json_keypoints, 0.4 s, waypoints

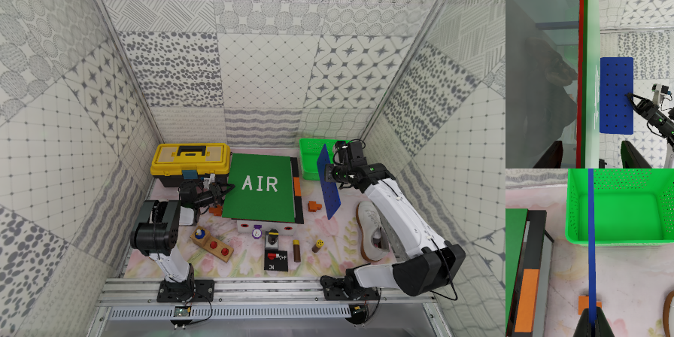R 360 -248 260, 65 -3 -76, -5 -100 -1, 5. L 352 152 145, 43 -90 -9, -1 -10 99, 50. Camera -132 80 886, 63 -2 -77, -1 -100 2
{"right": {"points": [282.8, -244.5, 351.9, 361.1, -235.2, 260.5, 359.8, -260.1, 260.3]}, "left": {"points": [301.2, 260.3, 155.9, 352.1, 148.7, 180.1, 352.5, 155.7, 110.6]}}

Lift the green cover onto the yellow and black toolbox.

{"right": {"points": [282.8, -244.4, 351.9, 361.0, -237.6, 260.5, 359.9, -257.5, 260.3]}, "left": {"points": [302.1, 260.9, 157.3, 353.7, 150.0, 180.2, 354.8, 156.6, 114.4]}}
